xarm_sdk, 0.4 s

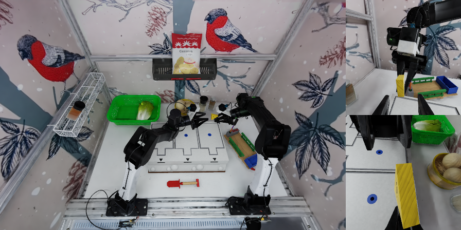R 432 -192 186, 9 81 -58, 99 -3 10, 12. L 413 -110 236, 19 -98 7, -98 -19 2, 36. Camera -113 78 878, 65 -1 -76, -1 -100 0
right.set_servo_cartesian([432.5, -191.8, 186.0, 170.1, -53.8, 96.2])
right.set_gripper_position(111)
left.set_servo_cartesian([413.5, -109.7, 236.4, 14.1, -85.8, 87.1])
left.set_gripper_position(334)

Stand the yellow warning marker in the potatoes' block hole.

right.set_servo_cartesian([426.1, -186.9, 202.7, 166.5, -56.0, 99.9])
right.set_gripper_position(0)
left.set_servo_cartesian([412.9, -110.3, 236.4, 14.7, -85.8, 86.4])
left.set_gripper_position(337)
